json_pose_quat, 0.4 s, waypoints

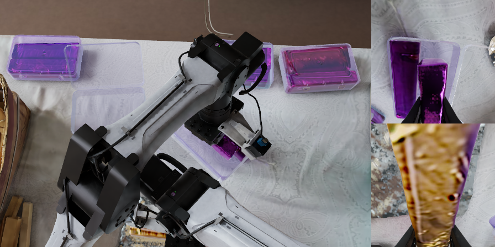R 171 -27 67, -1 -1 -100, 99 -10 0, 39. L 355 -69 79, -10 -5 -99, -79 61 5, 26. Camera 61 -27 816, 40 2 -92, 5 -100 0
{"right": {"position": [0.171, -0.027, 0.067], "rotation": [0.000, 0.742, 0.670, -0.004], "gripper": 0.039}, "left": {"position": [0.355, -0.069, 0.079], "rotation": [0.056, 0.444, -0.894, 0.000], "gripper": 0.026}}

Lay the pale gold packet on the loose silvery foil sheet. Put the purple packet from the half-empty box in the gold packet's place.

{"right": {"position": [0.168, -0.025, 0.069], "rotation": [0.001, 0.741, 0.671, -0.001], "gripper": 0.000}, "left": {"position": [0.350, -0.073, 0.082], "rotation": [0.020, 0.428, -0.903, -0.004], "gripper": 0.000}}
